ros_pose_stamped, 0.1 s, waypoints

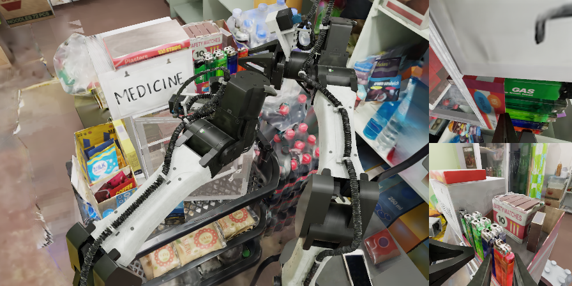R 412 -249 429, 58 81 -6, 82 -58 -2, 24. L 388 -187 399, 97 -15 -18, 18 -2 98, 0. Camera -127 -4 855, 60 -20 -77, -30 -95 1
right_pose: {position: {x: 0.4122, y: -0.2493, z: 0.4291}, orientation: {x: -0.649, y: -0.329, z: -0.607, w: 0.320}}
right_gripper: {position: 0.0236}
left_pose: {position: {x: 0.3881, y: -0.1870, z: 0.3995}, orientation: {x: 0.580, y: 0.504, z: 0.416, w: 0.487}}
left_gripper: {position: 0.0000}

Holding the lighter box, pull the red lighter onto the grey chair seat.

right_pose: {position: {x: 0.4122, y: -0.2493, z: 0.4290}, orientation: {x: -0.648, y: -0.329, z: -0.609, w: 0.318}}
right_gripper: {position: 0.0169}
left_pose: {position: {x: 0.3880, y: -0.1809, z: 0.3967}, orientation: {x: 0.596, y: 0.499, z: 0.411, w: 0.477}}
